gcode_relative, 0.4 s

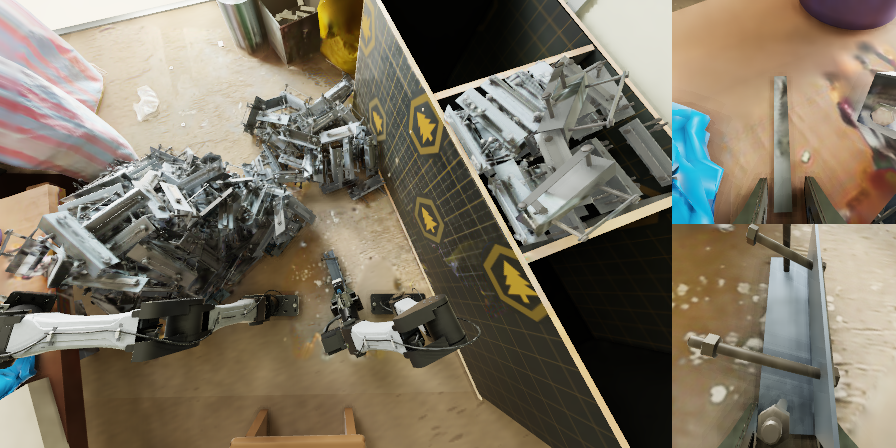R 50 -25 17, 70 20 -69, 35 -93 8, 40. L 27 719 307, 21 72 -66, 96 -27 1, 27. Camera 68 6 887, 26 -2 -97, -1 -100 1

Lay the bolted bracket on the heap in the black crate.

T1 G91 G1 X21.4 Y7.1 Z51.9 A0.3 B0.3 C-5.6 S0.0
T2 G91 G1 X-9.7 Y-8.9 Z35.8 A3.0 B3.1 C0.8 S27.7
